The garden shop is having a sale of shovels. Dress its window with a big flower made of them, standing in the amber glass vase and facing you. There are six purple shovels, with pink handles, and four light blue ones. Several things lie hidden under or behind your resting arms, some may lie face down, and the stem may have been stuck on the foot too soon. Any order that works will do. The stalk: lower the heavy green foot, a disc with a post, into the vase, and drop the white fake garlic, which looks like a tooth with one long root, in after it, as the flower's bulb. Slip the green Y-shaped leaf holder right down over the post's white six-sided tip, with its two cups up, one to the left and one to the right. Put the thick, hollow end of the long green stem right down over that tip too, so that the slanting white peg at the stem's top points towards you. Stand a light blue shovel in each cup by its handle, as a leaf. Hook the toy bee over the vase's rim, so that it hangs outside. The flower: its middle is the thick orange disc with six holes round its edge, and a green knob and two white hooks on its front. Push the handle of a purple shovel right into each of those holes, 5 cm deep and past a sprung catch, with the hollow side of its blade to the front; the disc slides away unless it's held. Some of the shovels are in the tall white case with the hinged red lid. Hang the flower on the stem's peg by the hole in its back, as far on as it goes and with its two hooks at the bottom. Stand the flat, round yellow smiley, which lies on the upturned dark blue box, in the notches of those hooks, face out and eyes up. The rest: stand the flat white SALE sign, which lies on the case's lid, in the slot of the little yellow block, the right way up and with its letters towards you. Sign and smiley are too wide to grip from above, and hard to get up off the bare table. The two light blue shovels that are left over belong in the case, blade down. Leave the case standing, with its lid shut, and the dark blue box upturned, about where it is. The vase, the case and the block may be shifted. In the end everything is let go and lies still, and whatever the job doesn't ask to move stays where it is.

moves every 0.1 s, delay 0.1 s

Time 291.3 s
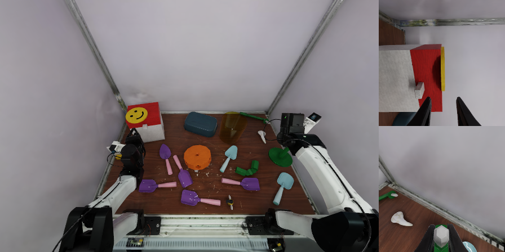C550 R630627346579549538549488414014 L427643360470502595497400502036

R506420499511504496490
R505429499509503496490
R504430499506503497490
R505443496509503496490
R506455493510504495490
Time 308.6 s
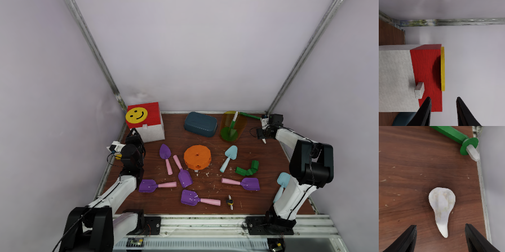C550 R622683386527581552595469498059 L427643360470502595497400502036

R501497501
R500498501
R500498501
R500498501
R500498501
R500498501
R500498501
R500498501
R500498501
R500498501
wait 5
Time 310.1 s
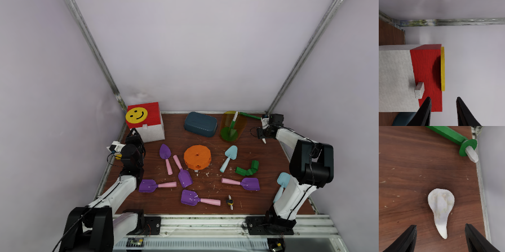C550 R622683387527581553595469498059 L427643360470502595497400502036

hold
R501506505500495500500
R502512510500490500500
R503519516500487500500
R504524517500486500500
R502522516501487501500
R500517515501488501500
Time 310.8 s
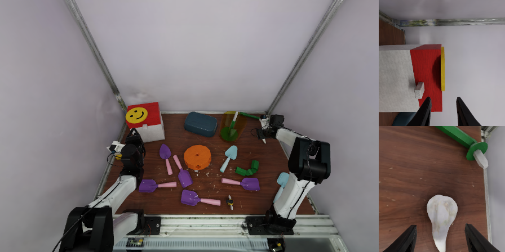C550 R624688390522581554595469508059 L427643360470502595497400502036

R499509512502491501500
R499507511502494500500
R499507509502496501500
R500510508
R500512507
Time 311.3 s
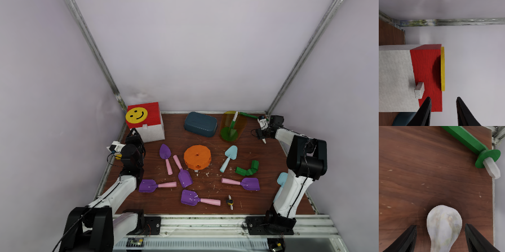C550 R624691394518580557594469515059 L427643360470502595497400502036

R500512507
R501511507
R501508505
R500506503
R500505501
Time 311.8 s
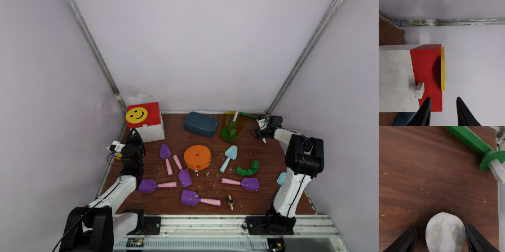C550 R624694396517580557594469516059 L427643360470502595497400502036

R500506501
R500505501
R500506501
R499505500
R499504499
R498504499
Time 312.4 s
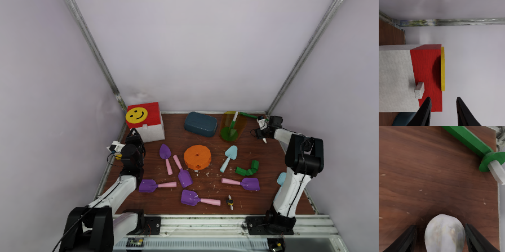C550 R625694397517580558594469516059 L427643360470502595497400502036

R498504498
R498504498
R498503498
R498503498
R498503498
R498503498
R499503498
R499503498
R499503498
R499503498
R499503498
R499503498
R499503498
R499502498
R499503498
R499503498
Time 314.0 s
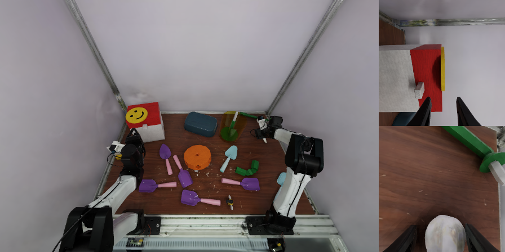C550 R625694397516580558594469516059 L427643360470502595497400502036

R500502498
hold
R501500499499500499460
R501500499499500499460
R501499500500500499460
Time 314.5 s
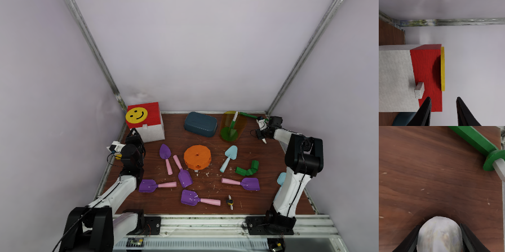C550 R624695396515580558594470517045 L427643360470502595497400502036

R502498500500501499460
R501498500500500499460
R502498500500501499460
R502498500
R502498500
R502498500
R502498500
hold
R501498500
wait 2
R501499500
R501498500
hold
R500486499
R499473499500499499490
R490450498500495498490
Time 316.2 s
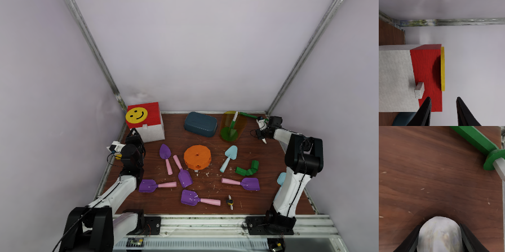C550 R624695396516581556594470517044 L427643360470502595497400502036

R481428499502492498490
R469410501506487496490
R459403502508483496490
R451410498507480495490
R449420494504479495490
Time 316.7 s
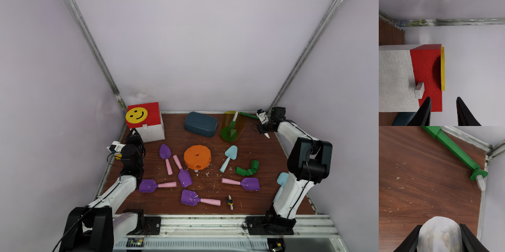C550 R617674394514581556590466526044 L427643360470502595497400502036

R450433492503479495490
R451439492503479495490
R449445496504477495490
R447446500505476495490
R449455505506476495490
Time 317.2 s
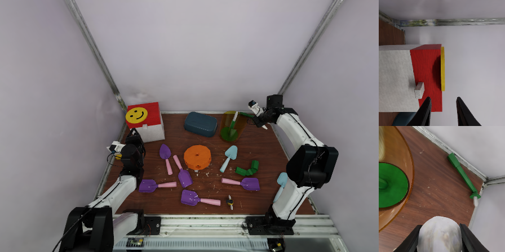C550 R599654391507581559578459548044 L427643360470502595497400502036

R452464508506478496490
R461478510505482498490
R468488512503485499490
R472499514503487500490
R473505515503488500490
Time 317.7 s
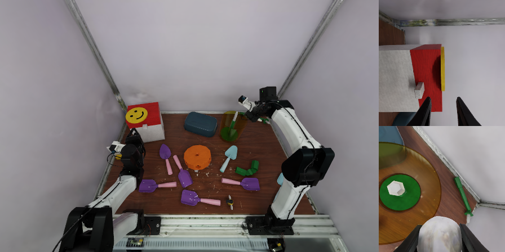C550 R586644393500578562563452561044 L427643360470502595497400502036

R476511513503489501490
R479516513505491502490
R484511513505493503490
R488505511505495504490
R488492512507496504490
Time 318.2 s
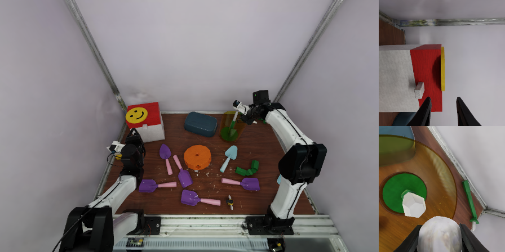C550 R582652394498581559557452567044 L427643360470502595497400502036

R488491511507496505490
R489492510506496504490
R489493509505496504490
R490494507504496504490
R492496505503497503490
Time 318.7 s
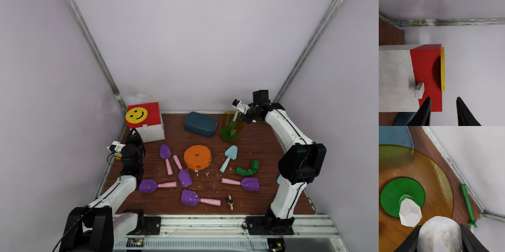C550 R580650396495578562556451566044 L427643360470502595497400502036

R495498503502498502490
R498500501
hold
R501501499
hold
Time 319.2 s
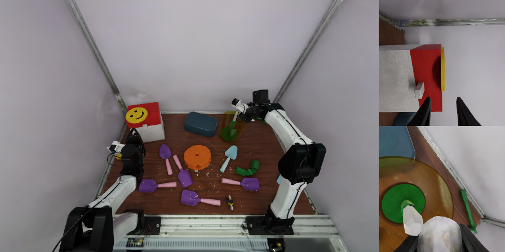C550 R578650397492576564556451566044 L427643360470502595497400502036

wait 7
R501506499
R502511499
R502512500
R501509501
R501503504503501499490
R501504504503501499490
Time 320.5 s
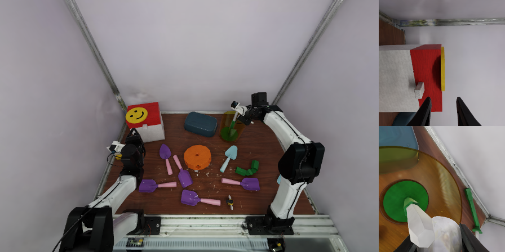C550 R579654396492578562556452568044 L427643360470502595497400502036

R501504503503501499490
R501504503503501499490
R501502503503501500490
R501498503503501500490
R501497502
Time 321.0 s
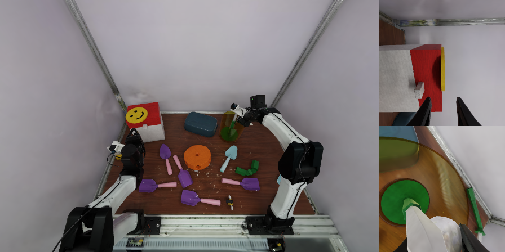C550 R579658396492578562556452568044 L427643360470502595497400502036

R501497501
R501497501
R501497501
R501497500
R501497500
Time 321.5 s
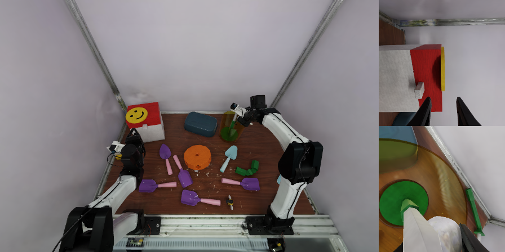C550 R579658397492577563556451567044 L427643360470502595497400502036

R501498499
R501498499
R500498499
R500498499
R500498499
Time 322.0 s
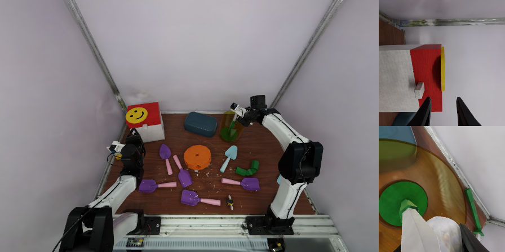C550 R579658397492577563556451567044 L427643360470502595497400502036

R500498499
R500498499
R500498499
R500498499
R500498499
R500498499
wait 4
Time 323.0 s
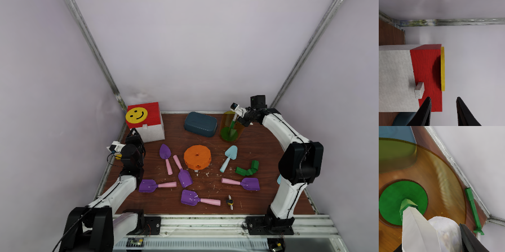C550 R579658396493577563556451567044 L427643360470502595497400502036

hold
R500499501501500500516
R500499501501500500516
R500499501501500500515
hold
hold
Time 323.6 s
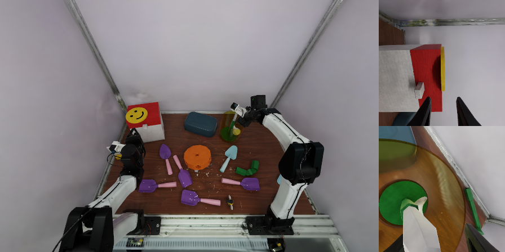C550 R579657396493577563556451566059 L427643360470502595497400502036

hold
hold
hold
R505490496
R510481490
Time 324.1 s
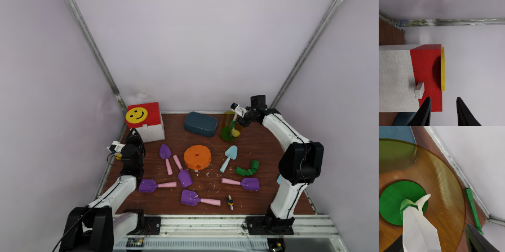C550 R579657396493577564556451566059 L427643360470502595497400502036

R516470483500500500525
R518463477499499499525
R514462464498498500512
R506462453498496500500
R488472437495492501500
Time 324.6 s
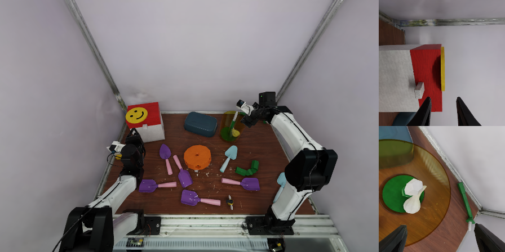C550 R584645389494575565557449564084 L427643360470502595497400502036

R476487426492490501500
R466507423488487501500
R458519424486485502500
R457528427485484502500
R459532428485484502500
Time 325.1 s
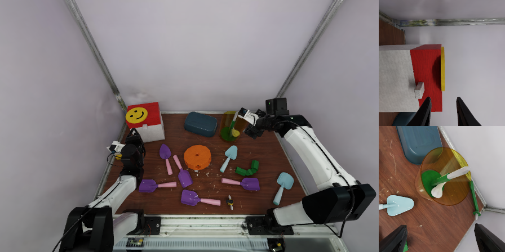C550 R575637361486578561550452572084 L427643360470502595497400502036

R461535428485483501500
R463536429485483501500
R466538429484482501500
R469540428484482500500
R475542427483482500500
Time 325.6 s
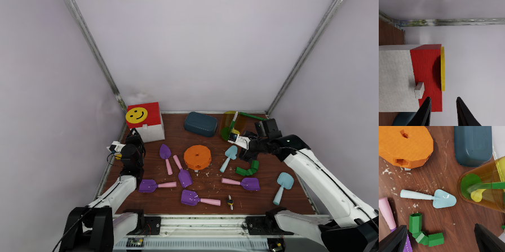C550 R562647336475585547533462586084 L427643360470502595497400502036

R479543425483483499500
R486544425482483498500
R490544424482483497500
R498545424482483496500
R503545424482483496500
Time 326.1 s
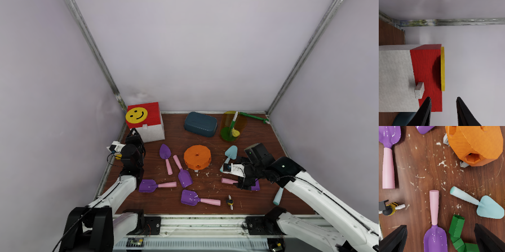C550 R554664305467591524507477597084 L427643360470502595497400502036

R507539435484486496500
R509532446485488495500
R507519466489493496500
R505511479491497497500
R503505488493499498500
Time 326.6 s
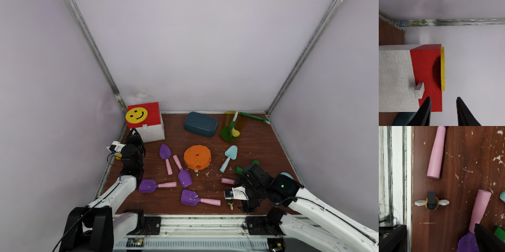C550 R556676286468594508490488599084 L427643360470502595497400502036

R503505489493499498500
R503505489493499498500
R503505489493499498500
R503504491494499498500
R502503493496499498500
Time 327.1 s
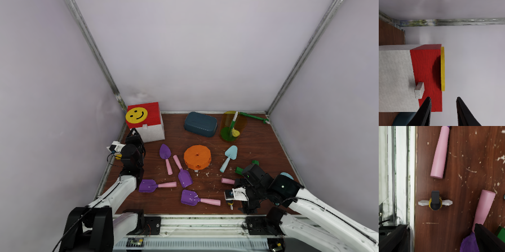C550 R556676284468594506490490599084 L427643360470502595497400502036

R502502496497500499500
R501501498
hold
hold
hold
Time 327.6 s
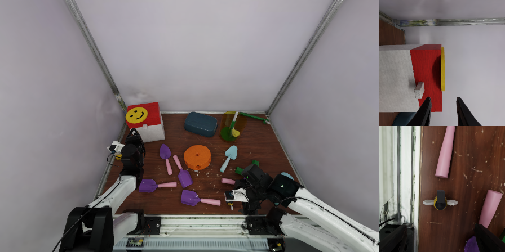C550 R556677283468595503489493599084 L427643360470502595497400502036

hold
R497509501
R494518500499500500500
R492526500
R488524503501501502500
R486518506502501504500
R486513508503502505500
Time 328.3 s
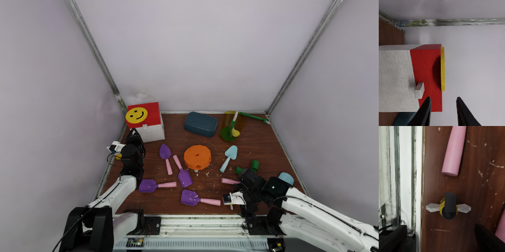C550 R556686281472596497489499599084 L427643360470502595497400502036

R487508508503501505500
R488506506503501504500
R489505506503500504500
R491506505503500503500
R492506505503500503500
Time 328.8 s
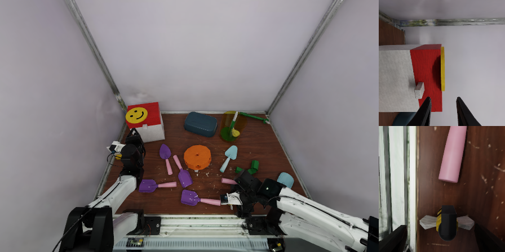C550 R554690281470596498490499599084 L427643360470502595497400502036

R492506504502500502500
R492505504502500502500
R493503504502500502500
R494500505503501502500
R495499505503501502500
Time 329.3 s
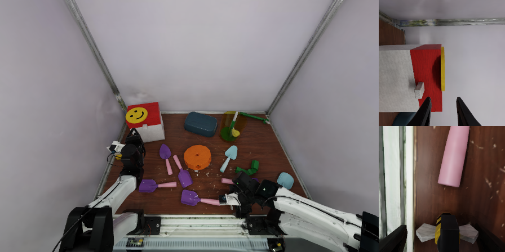C550 R553693281470595498490499599084 L427643360470502595497400502036

R496499504
R497499504
R497499504
R498499503
R499499503
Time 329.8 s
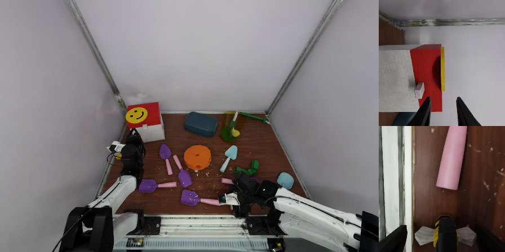C550 R552693282469595499490498599084 L427643360470502595497400502036

R500499502
R500500502
hold
R500500501500500500460
R501500500500500500460
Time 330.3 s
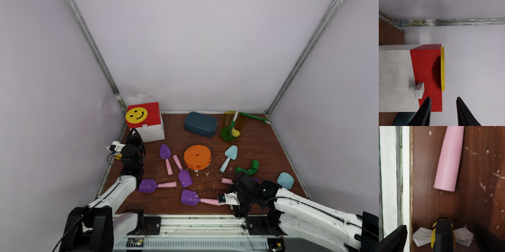C550 R551693282468595501490496599074 L427643360470502595497400502036

R501500500500499500460
R501500500500499500460
R500500500500499500460
hold
hold
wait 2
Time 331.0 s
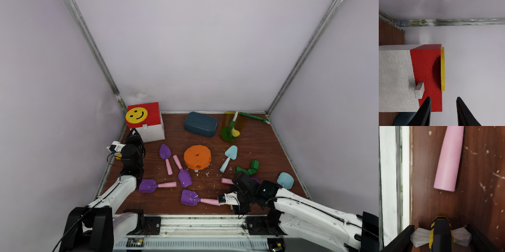C550 R551693282468595501490496599064 L427643360470502595497400502036

R501486501499501500490
R501472502
R503455519500511501490
R505445535501519502490
R512446550501528501490
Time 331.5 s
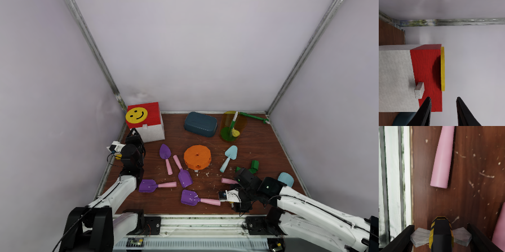C550 R552685286468595503496495600064 L427643360470502595497400502036

R517451554499531499490
R521457558498532499490
R523459560498532499490
R526461563499531500490
R527463565500530500490
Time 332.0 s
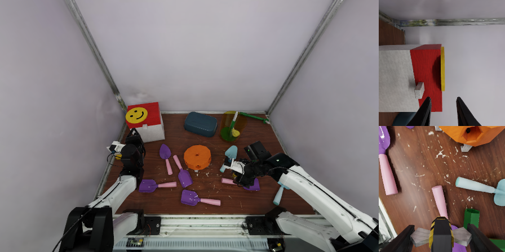C550 R557666311470594518535493593064 L427643360470502595497400502036

R529468566500528500490
R531472567501527500490
R535477568501527500490
R537481569501526500490
R540486569501525500490
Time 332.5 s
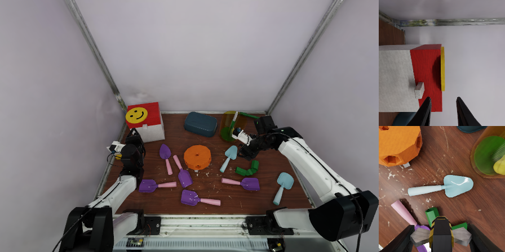C550 R568655340479594528566493575064 L427643360470502595497400502036

R542490568501524501490
R534500562501521501490
R525507557501517501490
R508513545501511500490
R497514539503507500490
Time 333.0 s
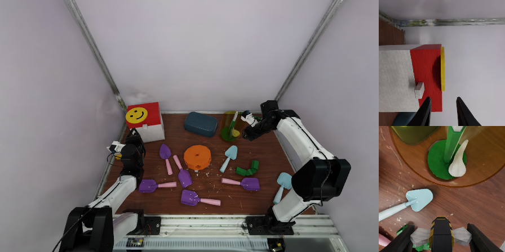C550 R582656365486594532583493555064 L427643360470502595497400502036

R495507526504505500490
R495498519504503500490
R498493514505503500490
R500493512504503500490
R500495510503502500490
